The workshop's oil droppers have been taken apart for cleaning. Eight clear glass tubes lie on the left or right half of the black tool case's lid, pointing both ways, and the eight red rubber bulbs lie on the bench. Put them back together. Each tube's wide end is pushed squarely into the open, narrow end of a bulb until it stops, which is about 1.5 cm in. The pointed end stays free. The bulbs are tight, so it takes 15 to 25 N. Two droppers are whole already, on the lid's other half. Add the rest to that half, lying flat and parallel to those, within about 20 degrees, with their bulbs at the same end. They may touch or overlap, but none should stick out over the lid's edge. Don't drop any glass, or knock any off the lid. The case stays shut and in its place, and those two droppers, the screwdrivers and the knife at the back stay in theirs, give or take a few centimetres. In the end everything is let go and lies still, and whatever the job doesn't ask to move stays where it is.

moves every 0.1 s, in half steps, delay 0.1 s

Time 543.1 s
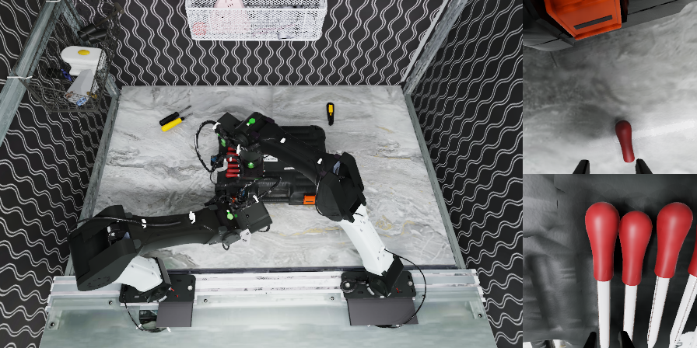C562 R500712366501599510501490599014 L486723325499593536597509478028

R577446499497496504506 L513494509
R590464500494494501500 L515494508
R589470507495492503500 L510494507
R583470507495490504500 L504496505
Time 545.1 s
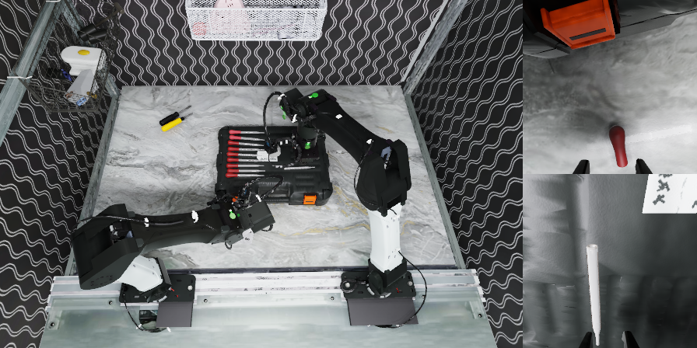C562 R538709375504600498495502600020 L488722326499593537597509479028

R503472479
R501470479
R501470479
R501472484
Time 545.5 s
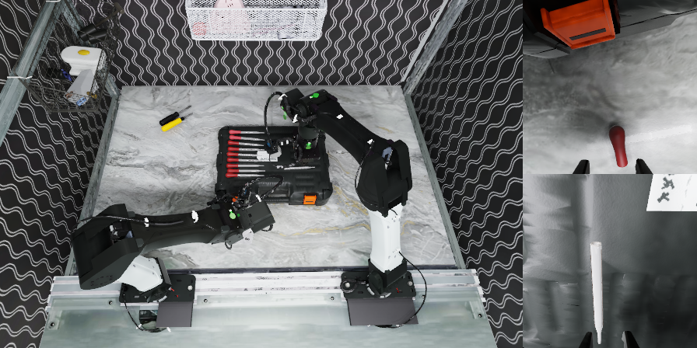C562 R538708374503600498495502600020 L488722326499593538597509479028

R503484488
R502498490
R502506495
R501506497
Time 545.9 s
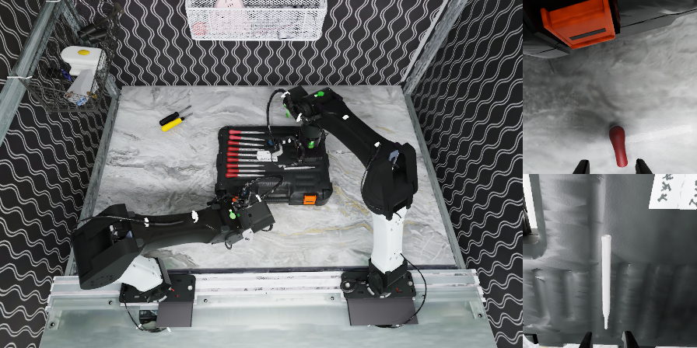C562 R538705373501600499494501600020 L488722326499593538597509479028

R500504500
R500504500
R501504502
R501504502
R499504503
R498504501
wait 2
R501504502
hold
R498514501 L501512497
R496524500 L501526497
R496532502 L500538496
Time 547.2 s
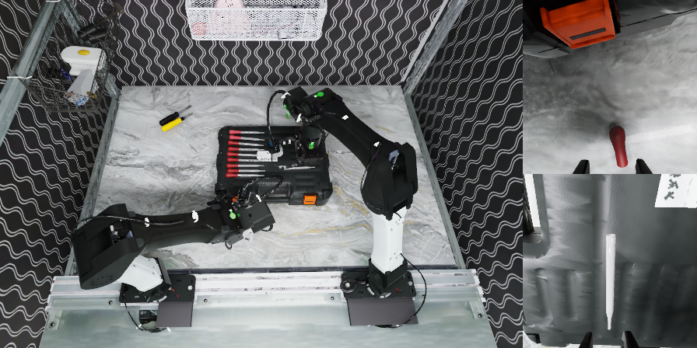C562 R539705372502600498494502600020 L488722326499593537597509479028

R496534506 L496544495
R493530510 L494544496
R493526510 L495540498
R493516512505502502500 L496528497
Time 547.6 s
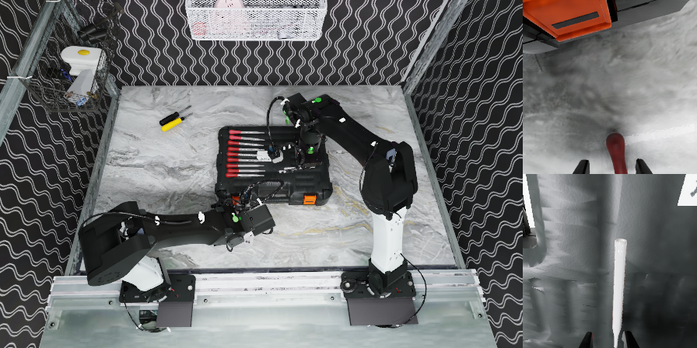C562 R539711371503600496494504600020 L488728326498593537597510479028

R493514510 L496524497
R493514510 L495522498
R494518507 L491528495
R496518506 L490530493
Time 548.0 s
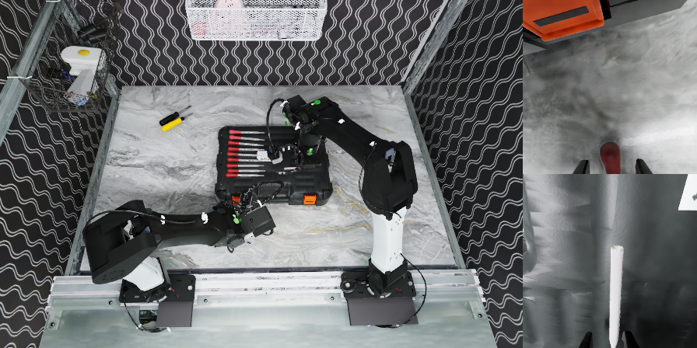C562 R539713371502600497494503600020 L489730326500593538597509479028

R495514509 L490524493
R495516509 L491524495
R495516509 L491524495
R496516506 L490522493
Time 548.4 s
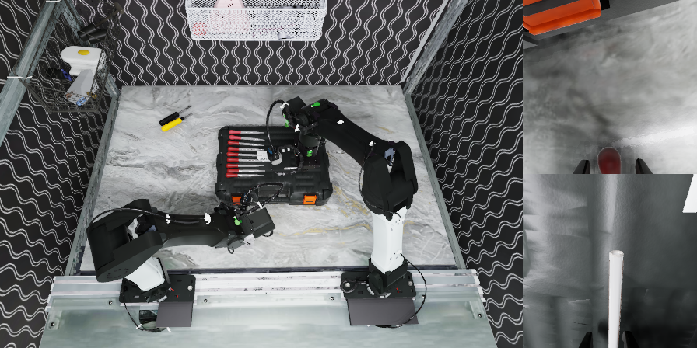C562 R539714371502600497494503600020 L489732326499593537597509479028

R496512506 L489518494
R496508506 L489512494
R496508506 L489512494
R498508505 L488512493
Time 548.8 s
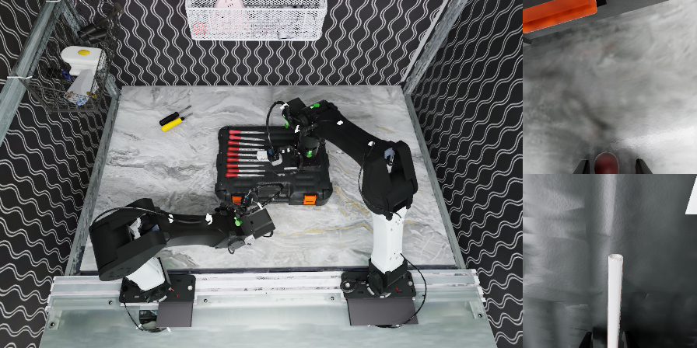C562 R539715371502600498494502600020 L489734326500593538597509479028

R498508505 L488512493
R497508504 L489510494
R499506503 L494506496
R501504502 L492506497
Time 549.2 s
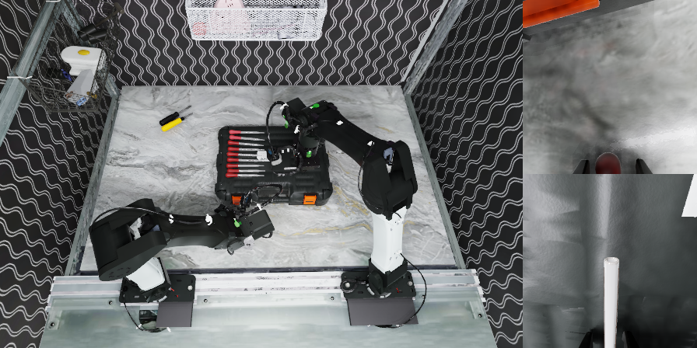C562 R538716372502600498494502600020 L489734326500593538597509479028

R501504502 L492506497
R501504502 L494506496
R501504502 L493506494
R501504502 L493506494
R500504500 L494506496
R501504502 L494506496
R500504500 L493506494
L493506494
L494506496
R500502500500500500493 L494502496496500502492
R502500499500500500493 L494500496496500502492
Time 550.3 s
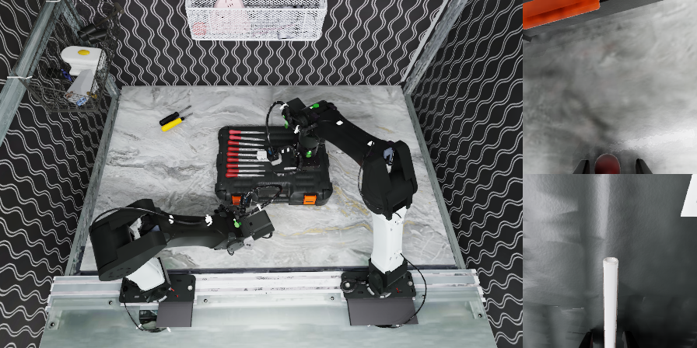C562 R538716372502600499495501600018 L489734326500592539597508479026

R501500497498500501491 L494500496495502504486
R501500497498500501495 L496500495495502504490
L496500495497502504495
L498500496
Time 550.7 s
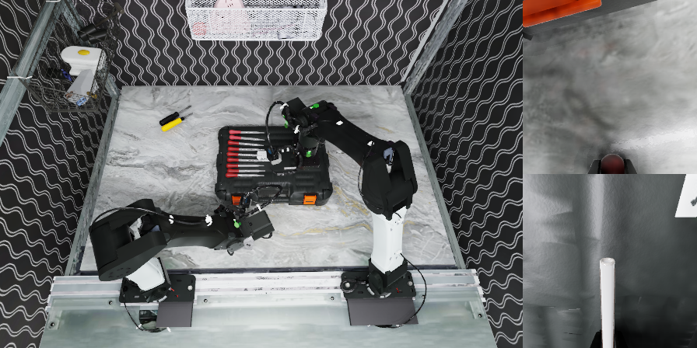C562 R538716372502600499495501600008 L489735326500592539597508479012

R501500497498500501493 L496500497496500502488
R501500497498500501493 L496500497496500502488
L498500496496502502490
L498500496496502502490
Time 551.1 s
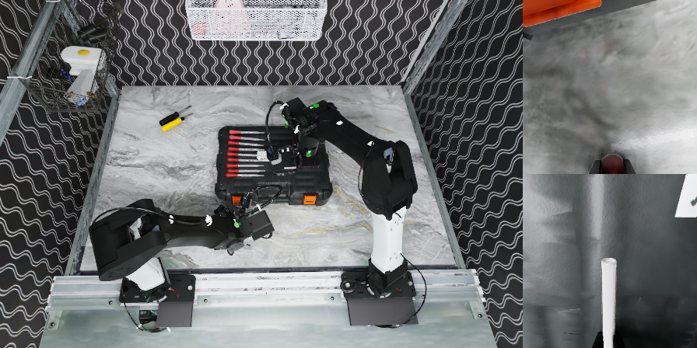C562 R538716372502600499495501600005 L489735326500592539597508479011

L498500496496502502490
R500492496 L498484496
R498482496 L498468496
R498464496 L500436500499498494490
R499446498 L508406507504498485490
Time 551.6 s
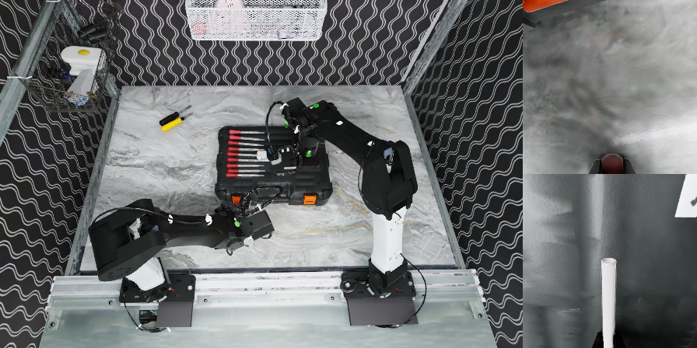C562 R538716372502600499495501600005 L487734324497594535597511478011

R501440497499504503496 L517388517509496472490
R498438496501508506496 L517388523509496467490
R498450492501508506496 L513414518507496472490
R493448490501516511496 L517422532507496472490
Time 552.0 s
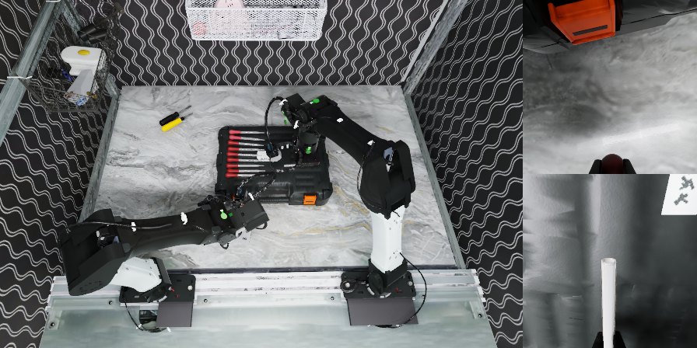C562 R538712373502600498496503600005 L487719326507593536598501480011

R489444492501522517496 L523422544507496468490
R483440492503528521496 L530422563508496461490
R479436492504532522496 L537422573510498456490
R475434490505534524496 L545432576512500455490
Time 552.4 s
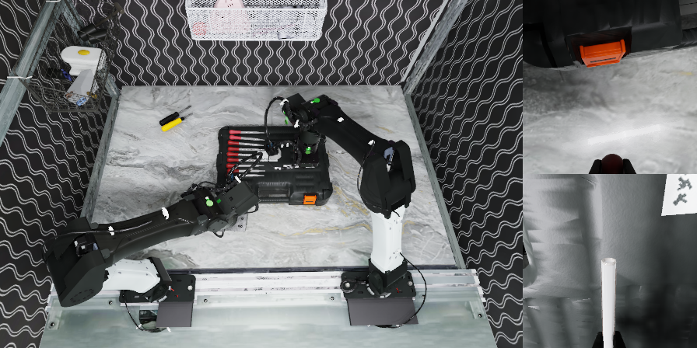C562 R537712371500600494504506600005 L486712330513593535599492485011

R474432488506536526496 L551436580513502452490
R473436489506536528496 L554438583515504451490
R472440491505536529496 L556440586516504453490
R471446494505536529496 L558444586516504453490
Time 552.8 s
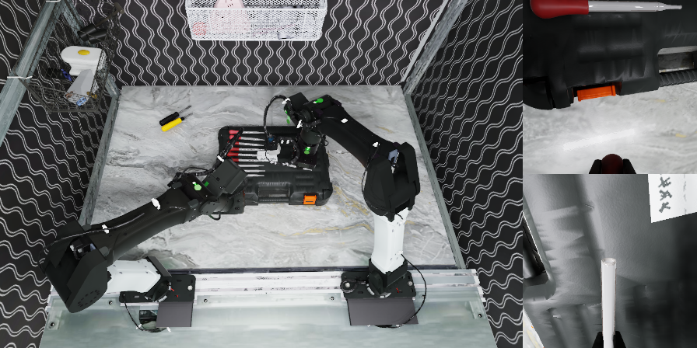C562 R535710369491599493522509597005 L488708340528590534596474490011

R469448495505536529496 L558444586516504455490
R471448496505536529496 L553444585518502454490
R471444498505536529496 L553442585519502456490
R469444499503536530496 L551442584521502455490
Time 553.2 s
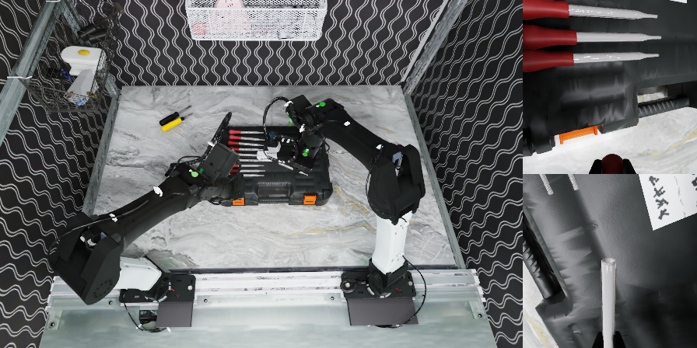C562 R532710366482598491537515592005 L491707349540585533591460493011

R469444499503536530496 L550440587522502457490
R471446498503536530496 L547440586522502457490
R471446500503536530496 L548438588520502458490
R470444501501536530496 L545440587521500459490
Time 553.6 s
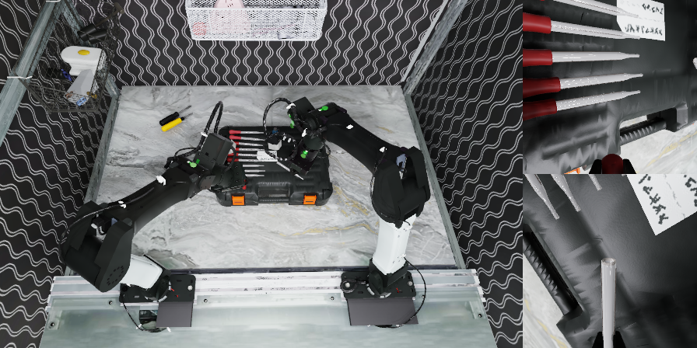C562 R530710365475596491549521585005 L494706356550580533586449495011

R469442504501534530496 L543440588521500459490
R469442504501534530496 L542444584522500461490
R468442502499534531496 L540444585520500462490
R470440501498534529496 L540444585521500464490
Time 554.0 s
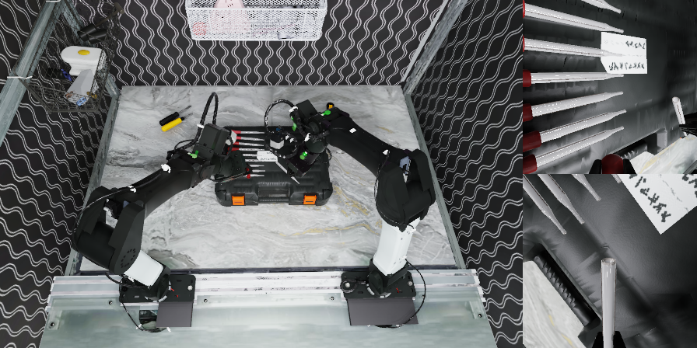C562 R527710362465593490562531572005 L497706366560572533577437497011

R468440502498532529496 L540444585521500464490
R468440502498532529496 L539446583521500466490
R469442499498532529496 L537446580520500468490
R469440499497532530496 L537448573521500470490
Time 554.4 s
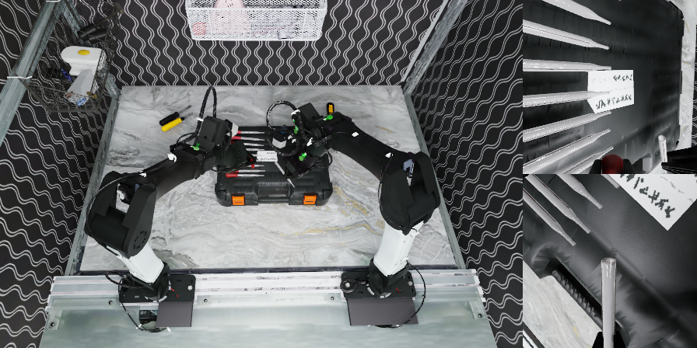C562 R524710360457590490570540559005 L500707374567566534570429499011

R466438503497530532496 L535448570522500472490
R465436505497530532496 L536452563521500475490
R465434505497530532496 L535456561520500477490
R465434505495528531496 L535462552521500479490
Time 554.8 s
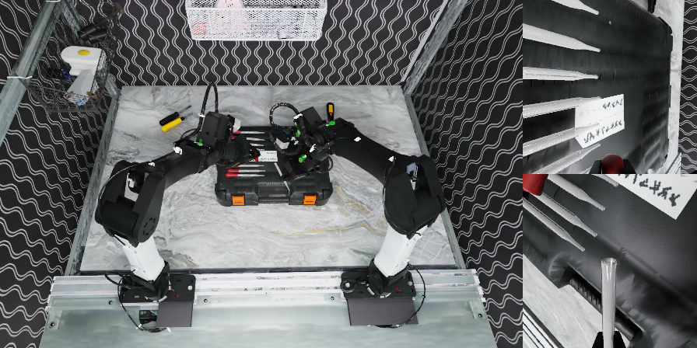C562 R522710358450586490575549545005 L503707380571561534565424500011

R463434506495528531496 L536466543522500481490
R462436504495528531496 L533470533521500484490
R463438502493528532496 L532474527520500486490
R462434504493526532496 L528470522520500486490
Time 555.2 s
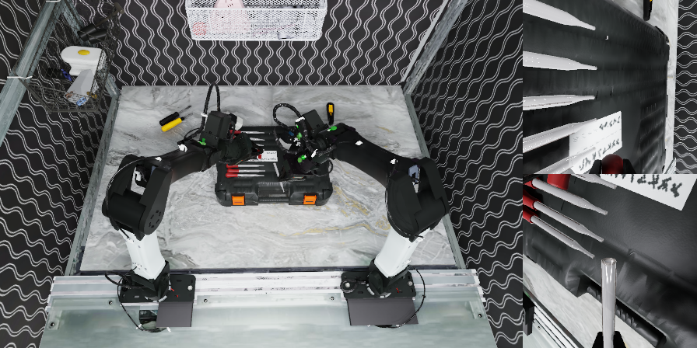C562 R519709357441580491576559526005 L505709384574558535562421500011

R459430506493526532496 L524470518519500489490
R455430508493524532496 L517470518517500490490
R453432504493524532496 L515472517515500491490
R455434508494520529496 L514474516515500491490
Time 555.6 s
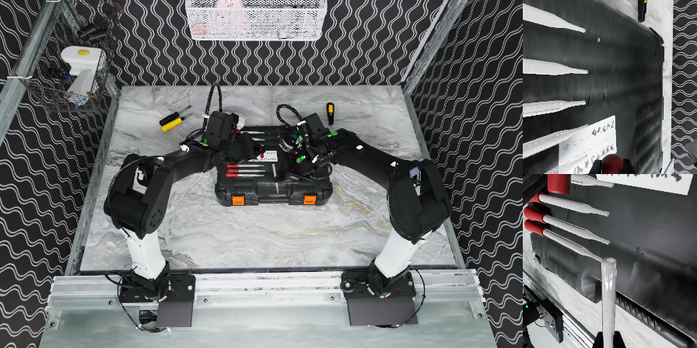C562 R516709356434575492574567508005 L507709384575556536560420499011

R457436511498518528496 L514474516515500491490
R463438524505512524496 L513476514514500493490
R468444531508506521496 L510478513513500494490
R473446528510502517496 L508482512509500496490
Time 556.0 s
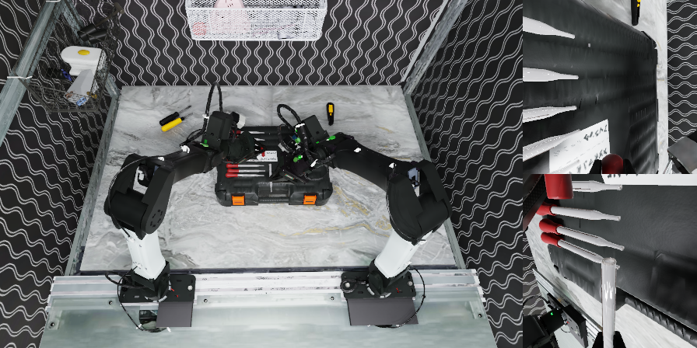C562 R512708357429570493570571496005 L508707385576553538559419496011

R479454530511500515496 L504488509507500497490
R480458534513498514496 L500494504
R481456531515498513496
R482458528515498513496
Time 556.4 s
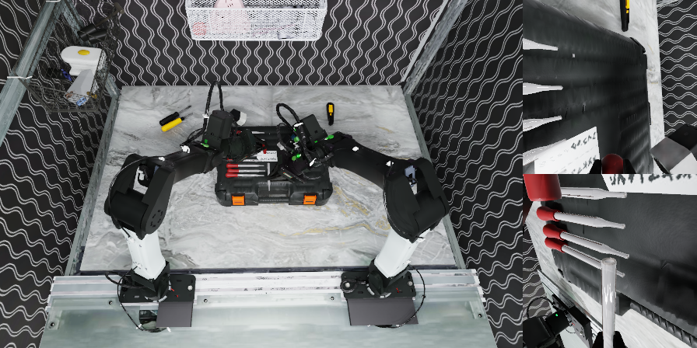C562 R511708358428569492569572494005 L509705387577550540557418493011

R484460527517498512496
R484460527517498512496 L497504499
R484464527517498512496
R486466526517498512496
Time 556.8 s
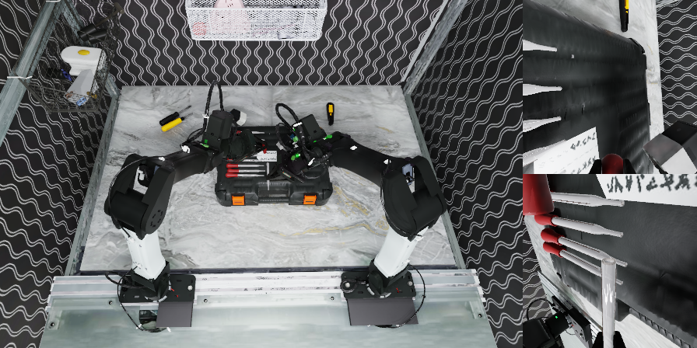C562 R510709359427568492569572494005 L509705387577550540557418492011

R485464525517498512496
R486462522515498513496
R487460519514498511496
R488462517514498511496
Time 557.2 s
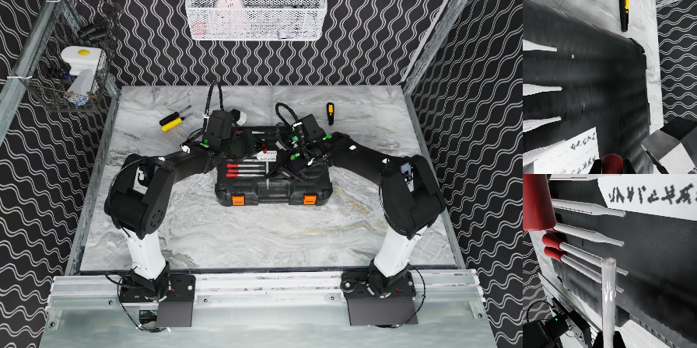C562 R510709360427568493568573495005 L509705387577550540557418492011

R490462516513498509496
R490462516513498509496
R491464513511498510496
R491466513511498508496
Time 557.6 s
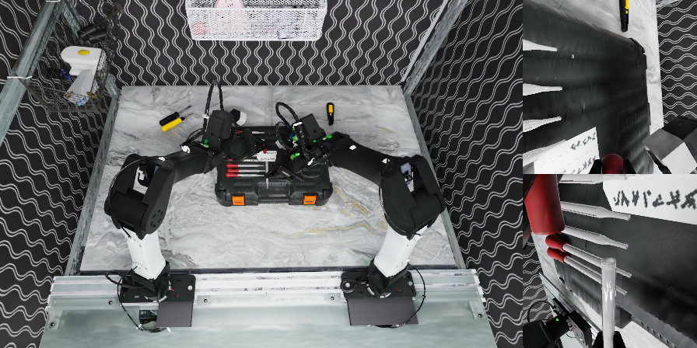C562 R510709360426567494568574495005 L509705387577550540557418492011

R493468512510498507496
R494474507509498505496
R499482503506498504496
R502490499
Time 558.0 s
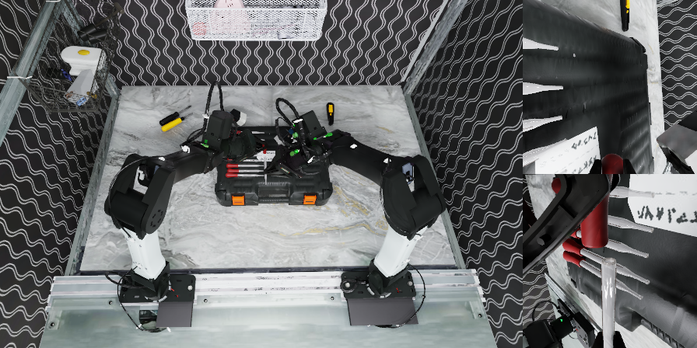C562 R508706362424565495565576499005 L509705386577550539557418493011

R501496497
hold
hold
hold
R501504497
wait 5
R502504504
R500504509
R499502512
R500502513
R498502514
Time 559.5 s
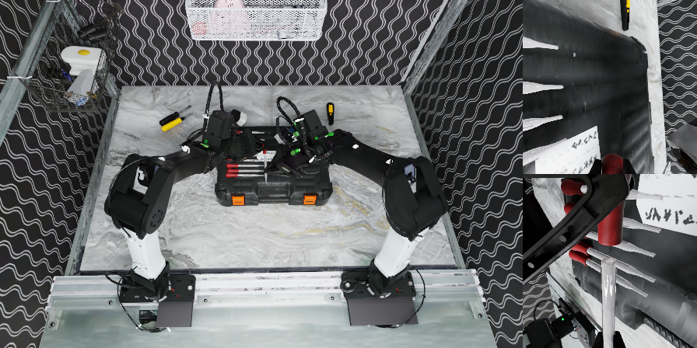C562 R509705362424564496564577500005 L509705386577550539557418493011

R497504512
R498508510
R499510507
R498512505
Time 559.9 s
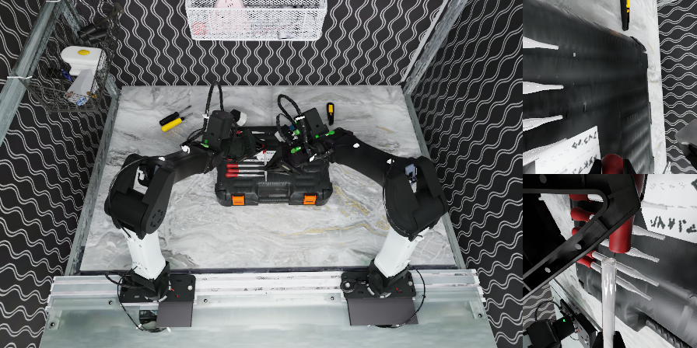C562 R508703363423564497564577501005 L509705386577550539557418493011

R498512505494500496496
R498512505494500496496
R499514503
R502514499
R503510496
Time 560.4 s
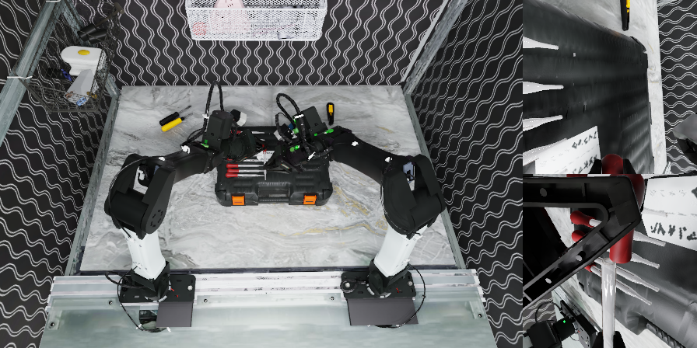C562 R508704364423564497564577501005 L509705386577550539557418493011

R502504499
hold
hold
hold
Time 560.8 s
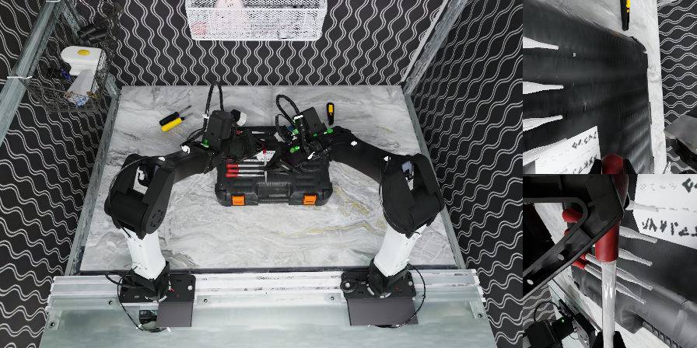C562 R508705364424565496565576499005 L509705386577550539557418493011

hold
R499500503
R498500505
R498500505
R500500504
R500500504
hold
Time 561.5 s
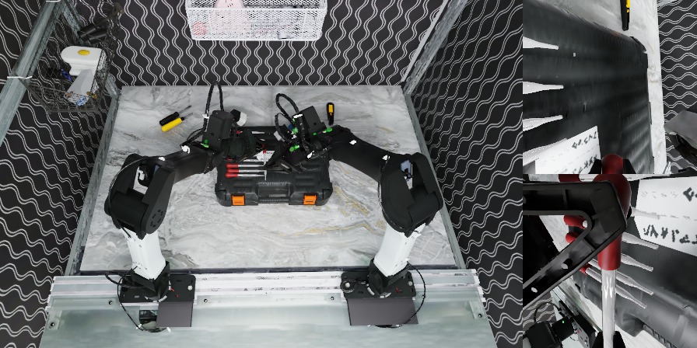C562 R508705365424565496565576500005 L509705386577550539557418493011

hold
hold
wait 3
R500500509 L500500496
R501500515503500501496 L500500491
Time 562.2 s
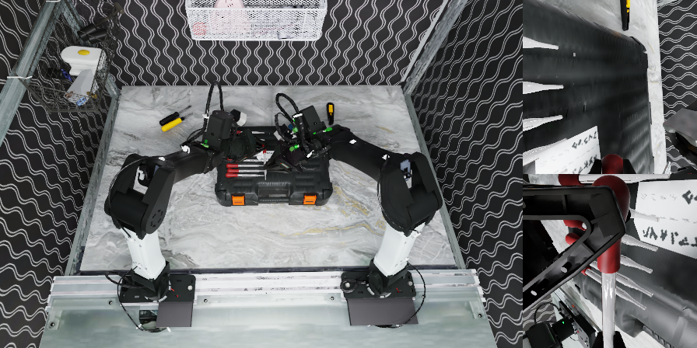C562 R508705365424565495565576499005 L509705386577550539557418493010

R500500518 L500500491498500501491
R500500524 L499498489
R501496530509502500496 L502496486496500500491
R502496532511504499496 L503494483
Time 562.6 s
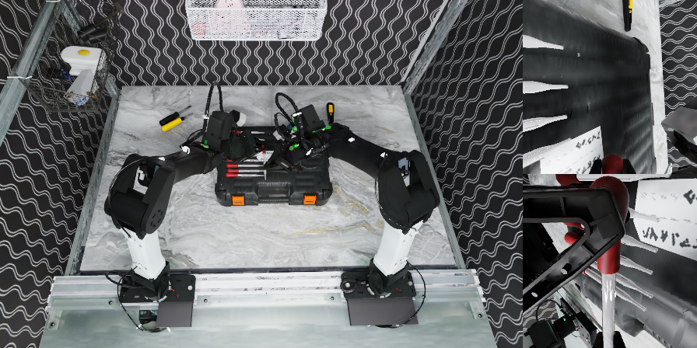C562 R508705365424564493565576498005 L509706386576551540558419493010

R502496532511504499496 L504494480
R502496532513504499496 L503494479495502498491
R502496532513504500496 L503494479495502498491
R502496532513506500496 L505492478495502498491
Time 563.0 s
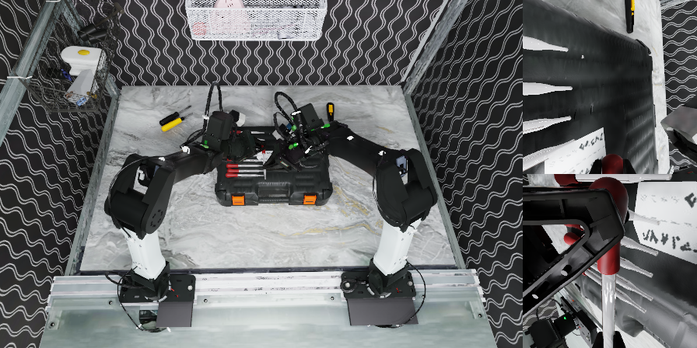C562 R508706366424564491565576498005 L508707387576551541558419494010

R503494534513506500496 L506490480495502498491
R503494534513506500496 L506490480495504498491
R504494536515506499496 L506492480495504498491
R503496534515506499496 L508494479495504498491
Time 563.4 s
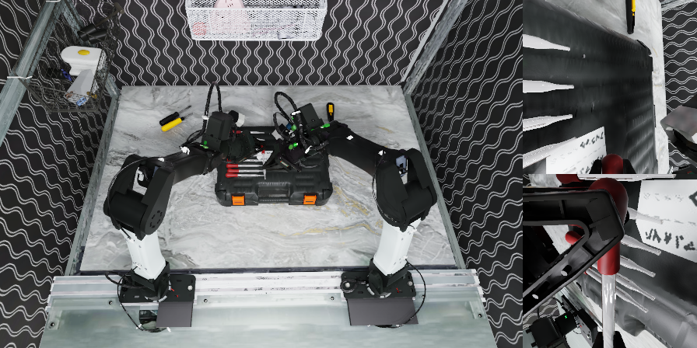C562 R507705366424564491564577499005 L508706386575551541559419494010

R505498533514506498496 L508496479494506496491
R505500533513508499496 L510498480494506496491
R505500533513508499496 L512500479494508496491
R505500535512508497496 L512500479495508498491
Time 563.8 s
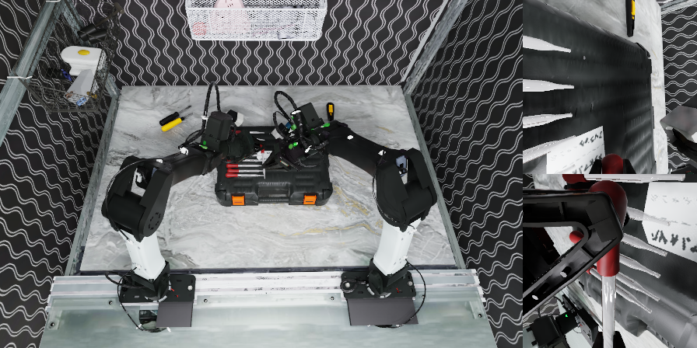C562 R507705366423563491563577500005 L507705386574551543559419495010

R505502535512508497496 L513500481495508498491
R505502533512508497496 L513502481495508498491
R506502532512508497496 L513502481495510498491
R505502531512508497496 L513502481495510498491
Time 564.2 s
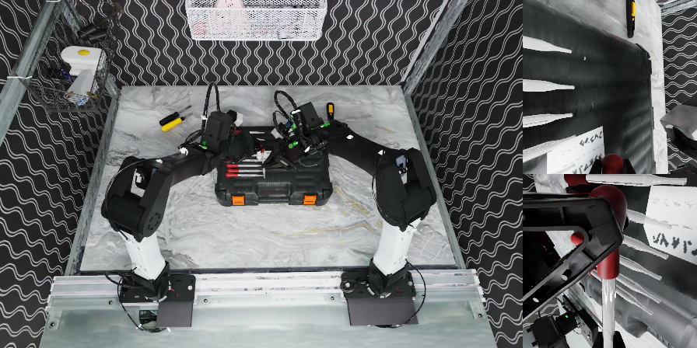C562 R507705366423563491563577500005 L507705386574551543559419496010

R507502530512508497496 L513502481495510498491
R506502528512508497496 L513502481495510498491
R506502528510508498496 L513502481495510498491
R506502528510508498496 L513502481495510498491
R506502528510508498496 L513502481495510498491
R506502526510508498496 L513502481495510498491
R506502526510508498496 L514502482495510498491
R506502526510508498496 L514500482495510498491
R507502525510508498496 L514502482495510498491
R507502523510508498496 L514500482496510497491
R507502523508506498496 L514500482496510497491
R507502523507506497496 L514500482495510498491
R507502523507506497496 L513502481495510498491
R507502523507506497496 L511502481495510498491
R506502522508506498496 L512500483496510497491
R506502522508506498496 L512502483496510497491
R506502522507506497496 L512502483495510498491
R506502522507506497496 L511502481495510498491
R506502522507506497496 L512502483495508498491
R506500522508506498496 L512500483496508497491
R505500520508506498496 L513500485496508497491
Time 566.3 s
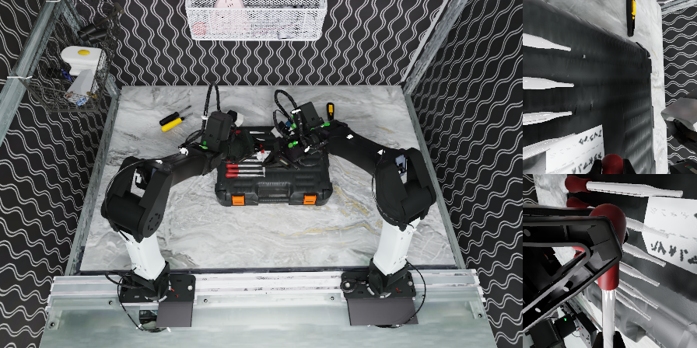C562 R507705367423563493563577501005 L507705386574552543559419496010

R505500520507506497496 L513500485496508497491
R505500520507506497496 L512500483496508497491
R505500520507506497496 L510500484496508497491
R505500520508506498496 L510502484496508497491
R505500520508506498496 L510502484495508498491
R505500520508506498496 L510502484495508498491
R505500520508506498496 L510502484495508498491
R505500520508506498496 L511500486496508497491
R505500520506506499496 L511500486496508497491
R506500508504506498496 L511500495500508496514
R506500499501506497496 L510500502503508496511
R506500499501506497496 L511502499501508497508
R498500468489498501496 L494498525509498500500
R485498450486492502496 L475490527512494501500
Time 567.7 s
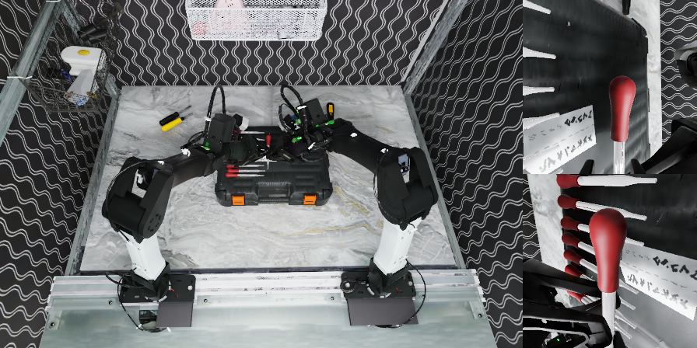C562 R511705375425566504566575502005 L511706381578552535557418495021

R483496446485490505496 L464482521512492501500
R483490446491484500496 L441472510510492511500
R483486444500476496496 L425464504509492520500
R484482443507470488496 L410462505509490533500
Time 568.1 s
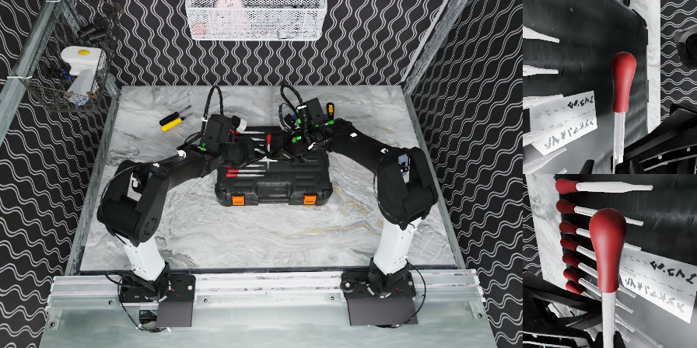C562 R510706375426567505567574503005 L508704378579553532557418496021

R487478444514466482496 L393472508505488544500
R492482444510470484496 L412484519505488540500
R493488439511468481496 L408490521506488546500
R494492436511464477496 L401496515505488553500
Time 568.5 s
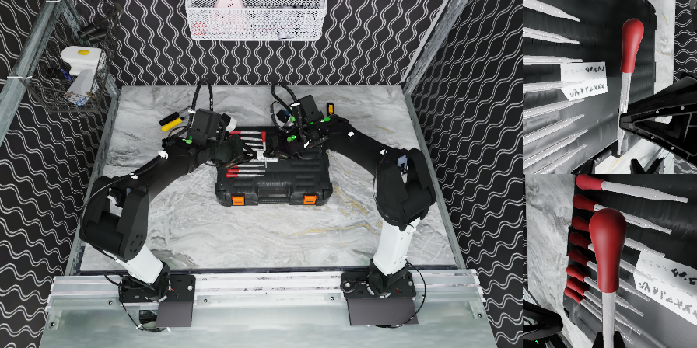C562 R508703375430571506571568519005 L499698372573563528566425497021

R493486437517460474496 L390494514505488562500
R491486438519458474496 L383488515506488565500
R494496435517456470496 L382490511504490569500
R497502433513456467496 L377496507502490570500
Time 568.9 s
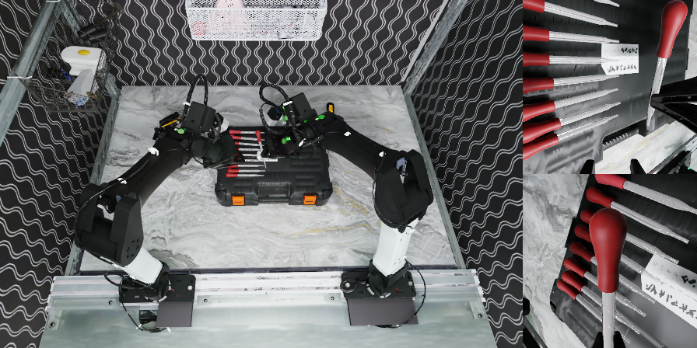C562 R506701374437577509573556539005 L489696367558578524580441498021

R498504435513454467496 L374498504500490571500
R499512436510454464496 L370498501498492572500
R503522435509454463496 L365492499498492572500
R503528435505454460496 L362488498500494571500
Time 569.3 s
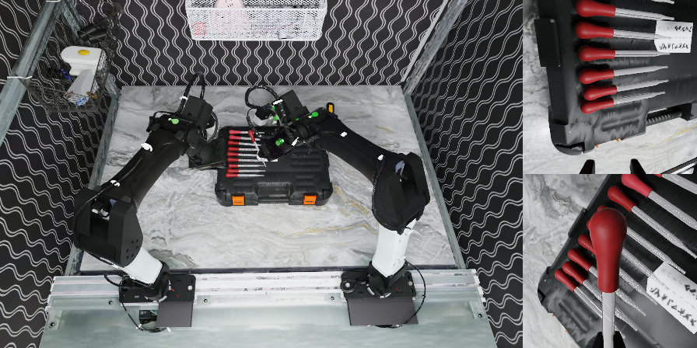C562 R504698373446583513571537560005 L477695362537591517593463500021

R504532434503452459496 L365490499500494566500
R505528436503452459496 L371488499502494561500
R507528435503452459496 L389486508506494550500
R508528432500452458496 L404482516509494542500
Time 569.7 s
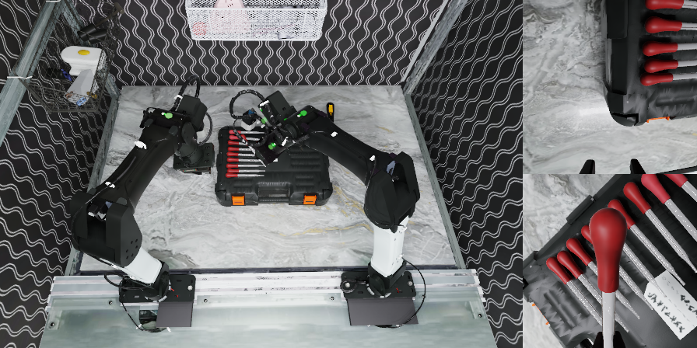C562 R503698371457589515563518576005 L465695356516598511599484500021

R506526433498450459496 L424484527511494532500
R507528435498450457496 L437486534513494527500
R510528431497450455496 L447486538515494522500
R512528431494450454496 L451486541516494521500
